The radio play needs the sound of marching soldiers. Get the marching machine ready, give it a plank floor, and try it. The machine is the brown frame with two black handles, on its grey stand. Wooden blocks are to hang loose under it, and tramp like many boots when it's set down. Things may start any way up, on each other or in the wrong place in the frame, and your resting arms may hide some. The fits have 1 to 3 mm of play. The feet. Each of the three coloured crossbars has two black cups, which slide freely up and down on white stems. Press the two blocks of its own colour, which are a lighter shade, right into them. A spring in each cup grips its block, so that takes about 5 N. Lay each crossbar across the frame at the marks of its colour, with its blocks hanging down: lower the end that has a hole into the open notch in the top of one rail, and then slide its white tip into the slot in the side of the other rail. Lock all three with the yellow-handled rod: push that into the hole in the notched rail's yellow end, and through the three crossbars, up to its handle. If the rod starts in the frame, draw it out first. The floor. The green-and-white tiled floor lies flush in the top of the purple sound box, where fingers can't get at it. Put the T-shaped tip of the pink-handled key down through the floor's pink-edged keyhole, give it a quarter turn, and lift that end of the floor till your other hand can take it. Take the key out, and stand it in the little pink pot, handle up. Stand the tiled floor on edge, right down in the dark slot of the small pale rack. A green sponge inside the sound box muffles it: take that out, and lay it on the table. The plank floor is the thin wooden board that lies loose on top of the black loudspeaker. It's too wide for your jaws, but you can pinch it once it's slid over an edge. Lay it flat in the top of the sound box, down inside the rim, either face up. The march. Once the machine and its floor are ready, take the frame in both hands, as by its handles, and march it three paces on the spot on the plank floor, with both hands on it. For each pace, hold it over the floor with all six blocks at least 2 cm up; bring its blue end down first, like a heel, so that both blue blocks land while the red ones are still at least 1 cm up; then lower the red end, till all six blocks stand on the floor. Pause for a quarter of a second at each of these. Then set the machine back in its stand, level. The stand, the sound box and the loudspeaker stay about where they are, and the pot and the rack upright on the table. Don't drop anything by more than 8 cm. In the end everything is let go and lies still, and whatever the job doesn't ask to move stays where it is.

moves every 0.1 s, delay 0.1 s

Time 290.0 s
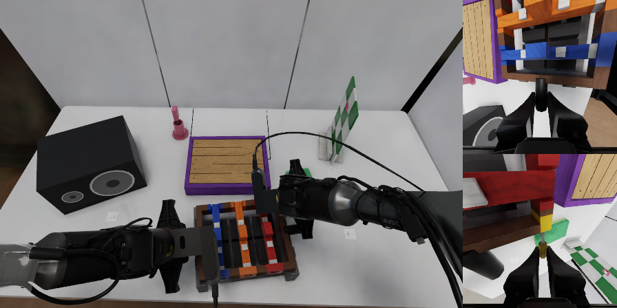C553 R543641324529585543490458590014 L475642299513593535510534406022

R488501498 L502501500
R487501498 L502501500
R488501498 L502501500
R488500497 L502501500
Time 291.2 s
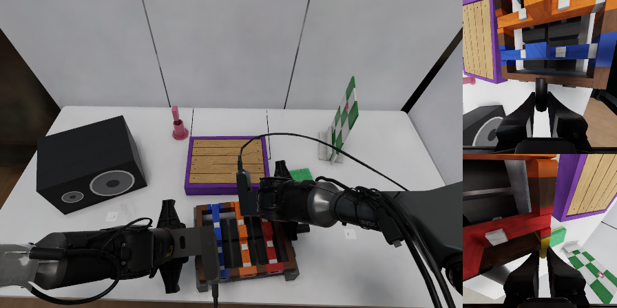C553 R535641323529586543490458590014 L475642299513593535510534406022

R496500498 L502501500
R497500498 L502501500
R497500498 L502501500
R497500499 L502501500
R498500499 L502501500
R498500499 L501501500
R498500499 L501501500
L502501500
L502501500
R499500500500500501519 L502501500
R499500500500500500519 L502501500
R500500500500500500514 L502501500
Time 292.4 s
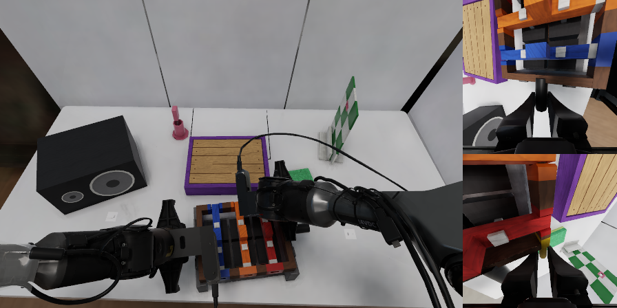C553 R535641323529586543491458590024 L475642299513593535510534406022

R500502498 L502501500
R499502498 L502501500
R500502499 L502501500
R500502499 L502501500
R499496496 L501501500
R498489493500499499500 L502501500
R496484490 L502501500
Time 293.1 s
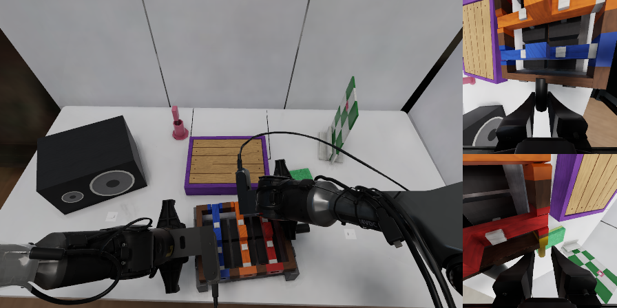C553 R534640323529585543491458590031 L475642299513593535510534406022

R495481490501499500500 L502501500
R496478492501499502500 L502501500
R496476494502499503500 L502501500
R495469492504498506518 L502501500
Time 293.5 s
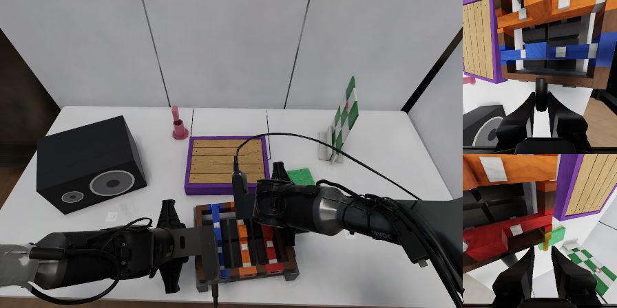C553 R532636319527586543491458590031 L475642299513593535510534406022

R494463490506497510518 L502501500
R499464491507496512509 L502501500
R504470491507496512500 L502501500
R510481487505495511500 L502501500
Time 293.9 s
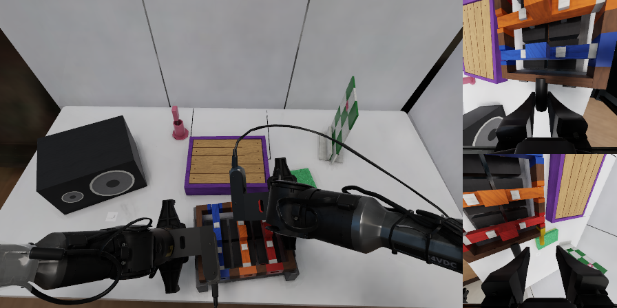C553 R528626315513586549494452587049 L475642299513593535510534406022

R513489483504495511500 L502501500
R518502479502495508500 L502501500
R521511478501495505500 L502501500
R523522482499496502500 L502501500
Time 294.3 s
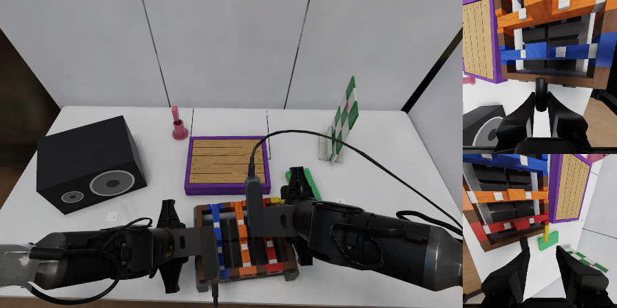C553 R531624307498586552494448585049 L475642299513593535510534406022

R523527487499497500500 L502501500
R518522493 L502501500
R514519502 L502501500
R510516509502500499500 L502501500
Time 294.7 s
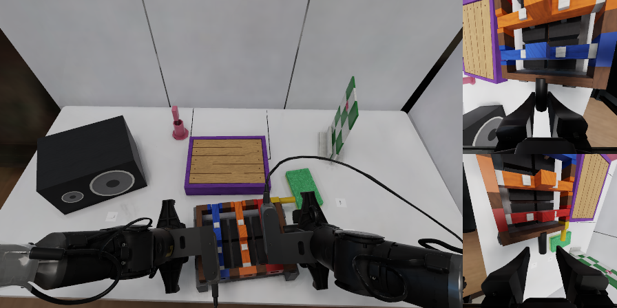C553 R535633300494587548492451587049 L475642299513593535510534406022

R508516511 L502501500
R508511510 L502501500
R507509510502500497500 L502501500
R507508511502500497500 L502501500
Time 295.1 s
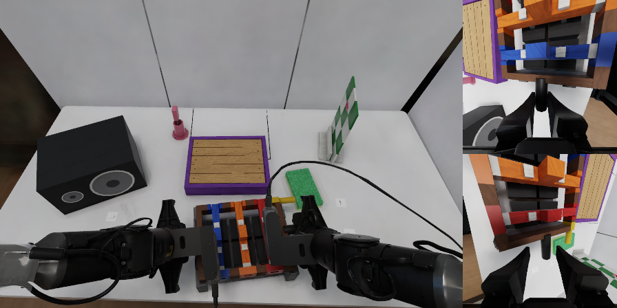C553 R536637302492587549492451587049 L475642299513593535510534406022

R507509511501500497500 L502501500
R507507510501500497500 L502501500
R507507510502500497500 L502501500
R507507510502501497500 L502501500
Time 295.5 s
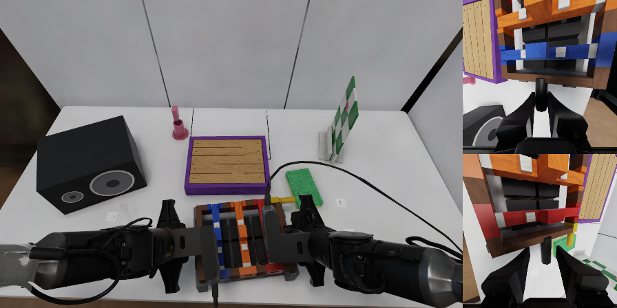C553 R536640303492587548492451587049 L475642299513593535510534406022

R507507510502501497500 L502501500
R506505508 L502501500
R506503507 L502501500
R506501506 L502501500
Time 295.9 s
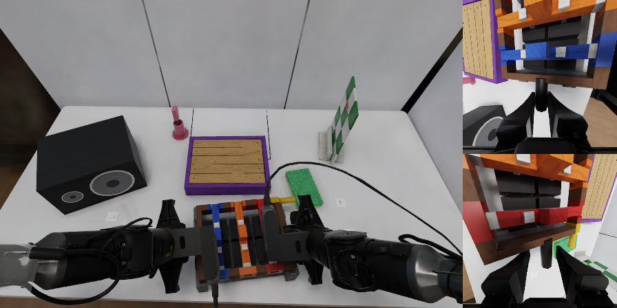C553 R536642304493587549492451587049 L475642299513593535510534406022

R506500506501500498460 L502501500
R506500505501500498460 L502501500
R506499505501500498465 L502501500
R507502501500500497479 L502501500
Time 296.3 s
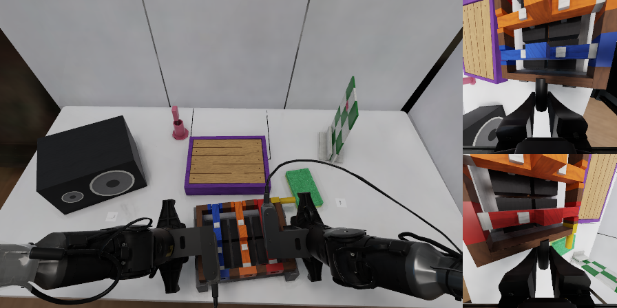C553 R536642306492586550492450586021 L475642299513593535510534406022

R507502501500500497479 L502501500
R506502501500500498479 L502501500
R506502501 L502501500
R506502500 L502501500
R505502500
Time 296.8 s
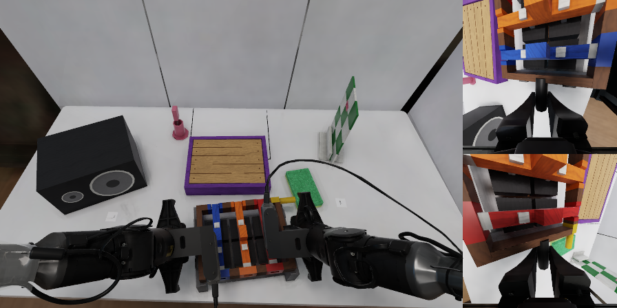C553 R536642306492586550492450586021 L475642299513593535510534406022

R505502500
R506502500
R506502500
R505502500
R505502500
R504482500 L501482500
R502462500500499499490 L501462501500500500490
R501453502 L500451503
R499450506 L497448505
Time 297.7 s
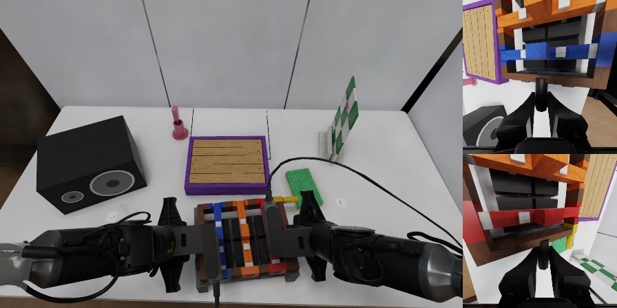C553 R537637305493587548491451587021 L476638298513593533509532406022

R497461513502500500490 L495460513
R497470519 L495470519502501499490
R495479529503501500490 L493480531502502499490
R494485537502502500490 L491485539502502499490
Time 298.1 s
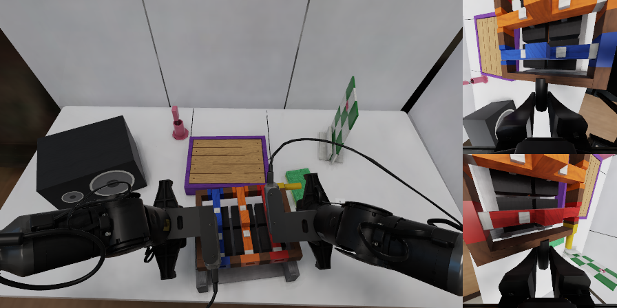C553 R536628309494587548492451587021 L475628302513593533509532406022

R494489536 L492488537
R495491537 L493490539502502499490
R495491539503502500490 L493491541502502499490
R495491543503502500490 L493490546503502499490
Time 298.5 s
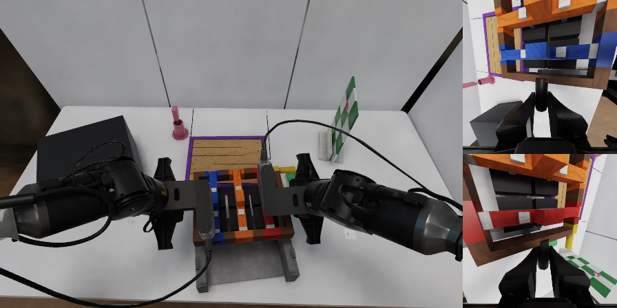C553 R534627319494588548494452587021 L473627314513594533507532405022

R496490533503502499490 L495490534503502499490
R496489533503501499490 L495490534502501498490
R495489536502502500490 L494489538502502498490
R495488542503502500490 L494489545503502498490
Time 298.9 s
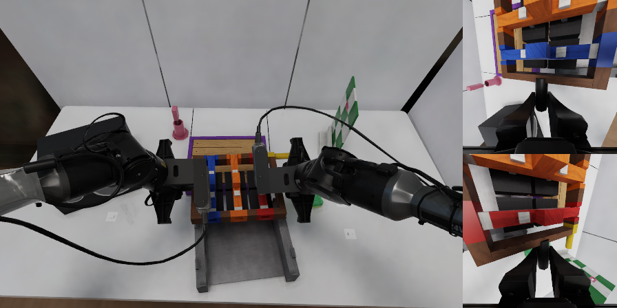C553 R533628329495587548496452587021 L471628326513594532505532405022

R497488533503501499490 L496488534503502498490
R497487533503501500490 L496487534503502498490
R496487537503501500490 L495487538503502498490
R495486541503502500490 L495486542503502498490
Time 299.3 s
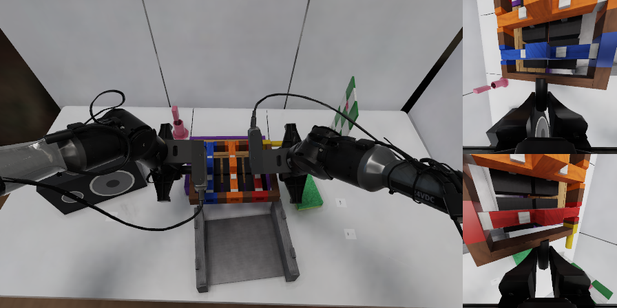C553 R531629340497588548497452588021 L470629337514594532503532405022

R496485533503501500490 L496485534503502498490
R497485528503501500490 L496485529503502498490
R497485525 L497485525502501498490
R497485524503501500490 L497484524503501498490
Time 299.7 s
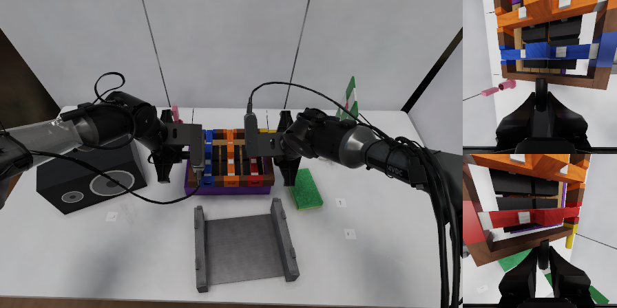C553 R530629349498588548499452588021 L469629348515594531501532405022

R497484522503501500490 L498484522503501498490
R498484518503500500490 L499484518503501498490
R499485515503500500490 L499484515503501498490
R499484514503500500490 L500484513503501498490
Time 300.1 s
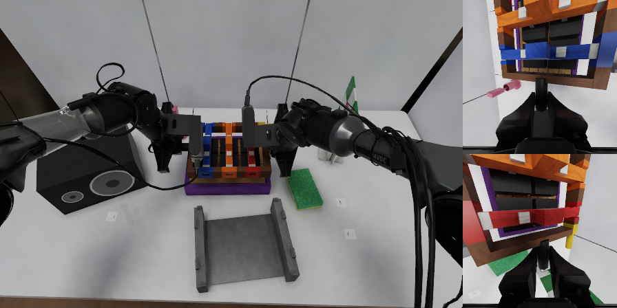C553 R529629354498588548500452588021 L468630354515594531500531405022

R499484514503500500490 L499483512503501498490
R499483514504500500490 L499482513503500498490
R499483514504500500490 L499482513503501498490
R499483511504500500490 L500483510503500498490
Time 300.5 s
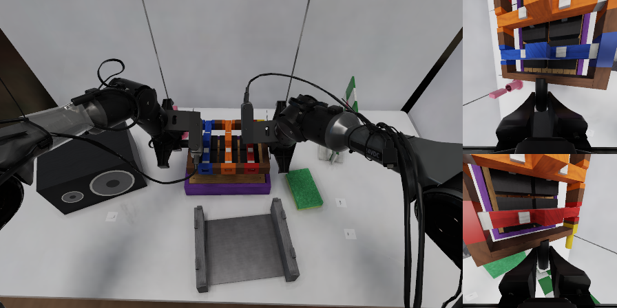C553 R529629357499588548501452588021 L467630357515594531499531405022

R499484509503499500490 L500483506503500498490
R500484507503499500490 L501483504503500498490
R500483506503499500490 L501483504503500498490
R500483506504499500490 L501482504503500498490
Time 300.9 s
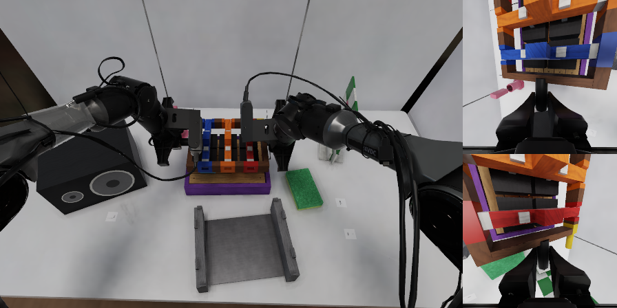C553 R529630358499588547501453588021 L467630358515594530499531405022

R500483507504499500490 L501482504504500498490
R500485506503500500490 L501484503503500498490
R500488504503500500490 L501487502503500498490
R501491503 L501489502
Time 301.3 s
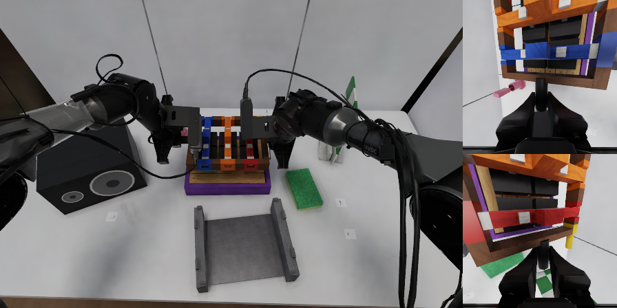C553 R528628359499588548500452588021 L467629359515594531500531405022

R500495502 L501493501
R500498501 L501496501
L501498501
hold
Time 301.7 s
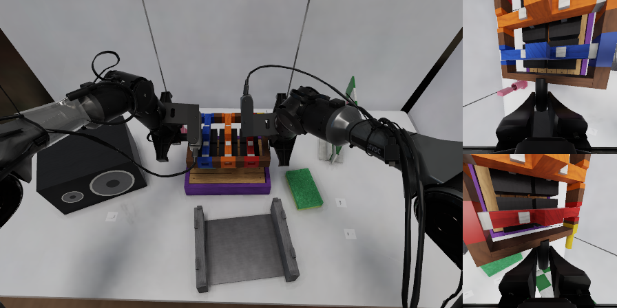C553 R529626360499587549500450587021 L467626359516593533500533406022

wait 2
R496500500500500496490 L498509500500500495490
R493500500500500492490 L496517500501500492490
R492501499500500490490 L494522500500500490490
R494503498499500493490 L496519499500500493490
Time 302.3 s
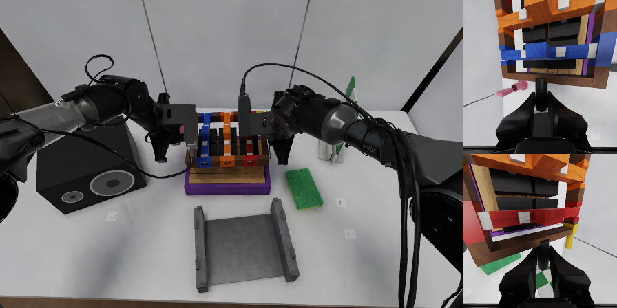C553 R528625360503586551497449586021 L467628360522592534502534406022

R495504498499500494490 L498517498499500494490
R495504498499499494490 L498517498499499495490
R495503498499500494490 L499516499499499495490
R496504498499500494490 L499516498499500495490
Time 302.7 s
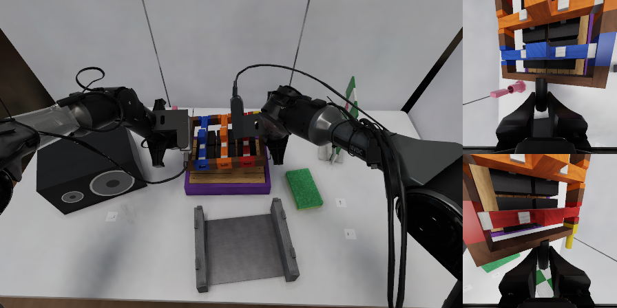C553 R526624360508585551494449586021 L465632360529590534504534406022

R497504497498500494490 L499517498499500496490
R498505497498500494490 L499518497498499496490
R498506497498501494490 L500518498498499496490
R499506496498501495490 L500516498498500497490
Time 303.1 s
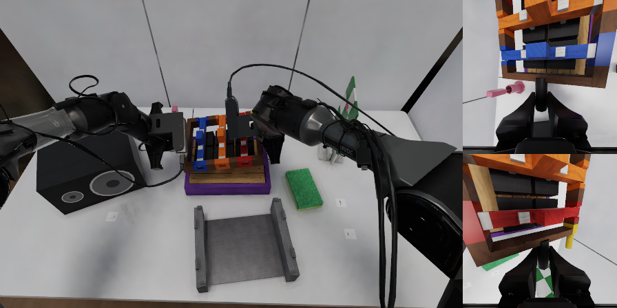C553 R525624361511585552492449585021 L464634360533588534505535406022

R500506496498501496490 L501514497
R501506496498500497490 L501512497
R501506497497500497490 L501511497
R501507497497500498490 L501511497
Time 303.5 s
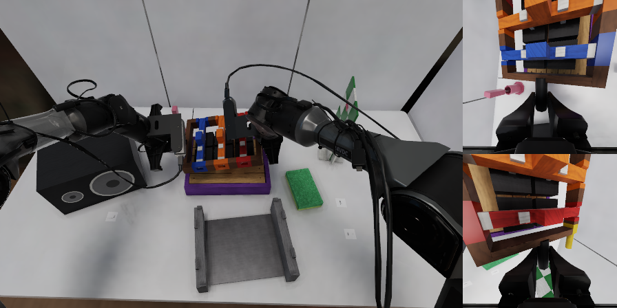C553 R524624361514584552491449585021 L464635360535587535506535406022

R501507496497500498490 L501511496
R501506496498500498490 L501510496
R501504496 L501507497
R500502497 L501505497
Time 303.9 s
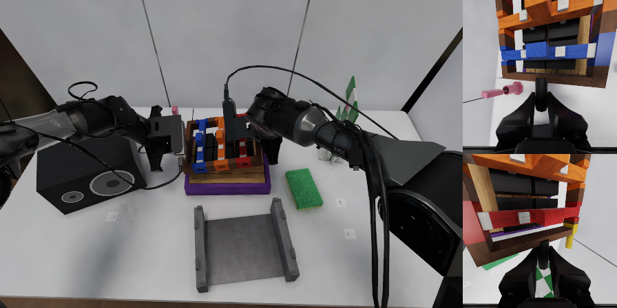C553 R524625361514584552490449586021 L464636360535587534507534406022

R500502497 L501505498
R500502498 L500504498
R500501498 L500503499
L500502499
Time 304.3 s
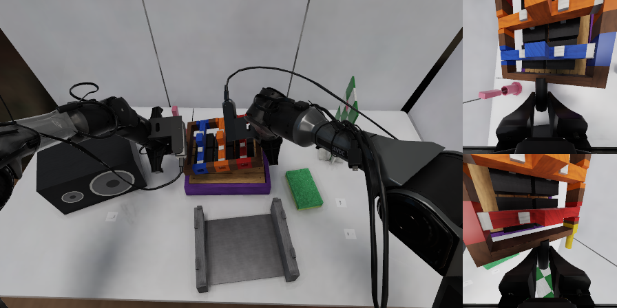C553 R525625360515585551490450586021 L464637360535587533507533406022

hold
hold
hold
hold
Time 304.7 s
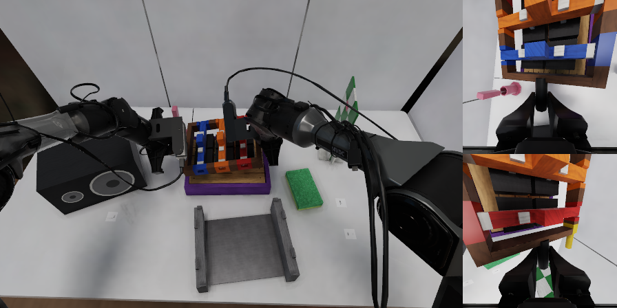C553 R525625360515585551490450586021 L464638359535588533507533406022

hold
R504509501500500506490 L502497500500499506490
R510518502500500511490 L505494500500499511490
R511525503500500516490 L508491501500499515490
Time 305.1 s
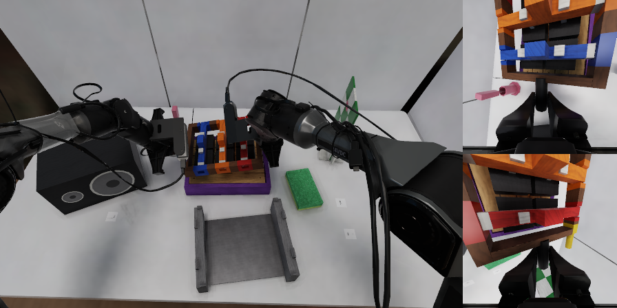C553 R525627359514585550491451586021 L465638359532589533506532406022

R511527504500500518490 L508488503500500516490
R507518504500500513490 L505490503501500511490
R502509503500500508490 L501493503501500506490
R500503503500501504490 L499494503
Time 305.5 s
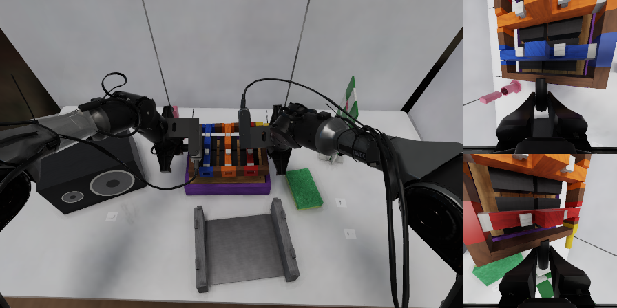C553 R529634359501587550498450587021 L467636358518593532502533406021

R500501502500501503490 L499495504
R500500502 L500495504
R500501502 L500495504
R500500502 L500496503
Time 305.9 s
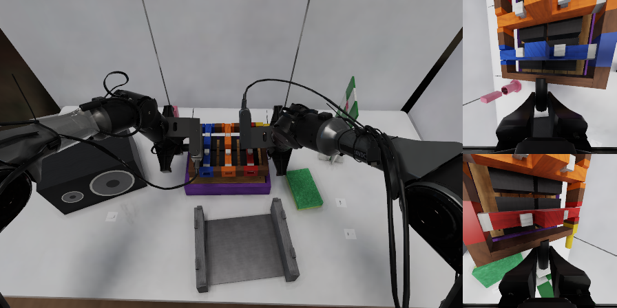C553 R529635359500587550498450587021 L467636358517593532501533405021

R500500502 L500497503
R500490502 L500488503
R501481502 L500478502
R501473502 L500471502
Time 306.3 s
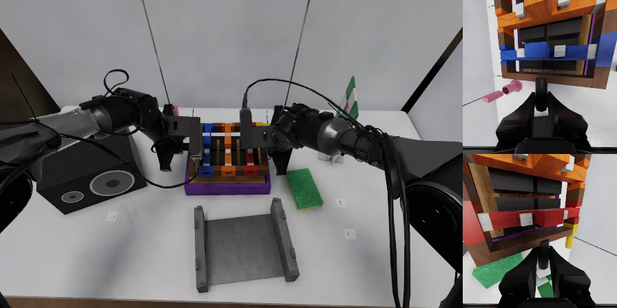C553 R529635359499587550499450587021 L467635359517593532501532405022

R501467501 L499467501
R500474501 L499474500
R500482501 L499482500
R500488501 L499488501
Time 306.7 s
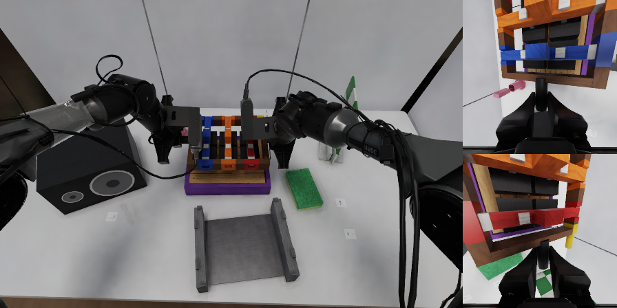C553 R529628360499587549500451587021 L467629359516594531500532405022

R500491501 L499491501
R500491501 L499491501
R500491501 L500491501
R500492501 L500492501
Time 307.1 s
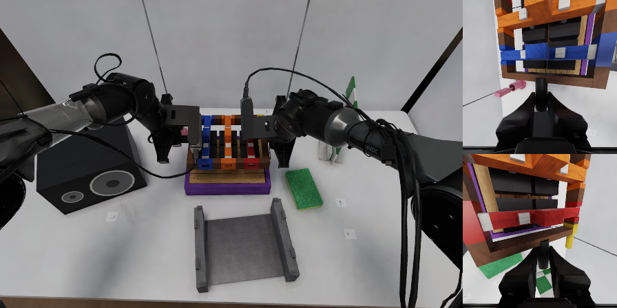C553 R529627360499587549499451587021 L467628359516593532501532405022

R500495501 L500495501
R495498500501500494490 L497510501501501495490
R490500498501500489490 L494524502501501489490
R489501499500501485490 L492535502501501485490
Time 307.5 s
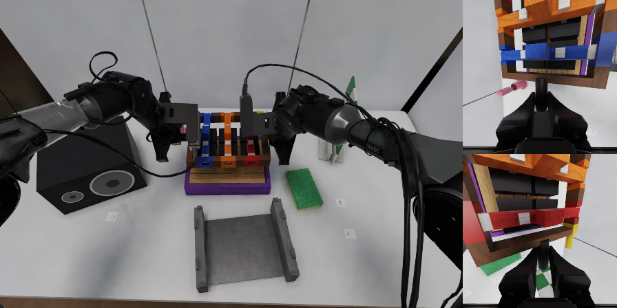C553 R528625360501586550498450586021 L467627359519592533502533406022

R488504500500501484490 L492538501501500484490
R491503500500500488490 L495529501501500488490
R497504500501500493490 L499518501501500494490
R499504500500500496490 L501511501
